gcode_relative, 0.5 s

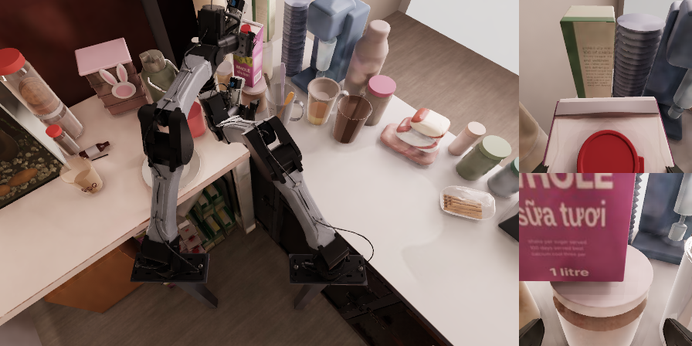R 562 23 90, 86 -47 -20, -47 -88 3, 92. L 638 15 276, 81 -46 -35, -49 -87 2, 68. Camera -190 -46 849, 51 2 -86, 1 -100 -1

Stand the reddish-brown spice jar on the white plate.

T1 G91 G1 X0.1 Y-0.3 Z-1.0 A-0.2 B0.1 C-0.1 S92.2
T2 G91 G1 X-0.8 Y0.2 Z11.4 A-0.2 B-1.4 C0.0 S28.3
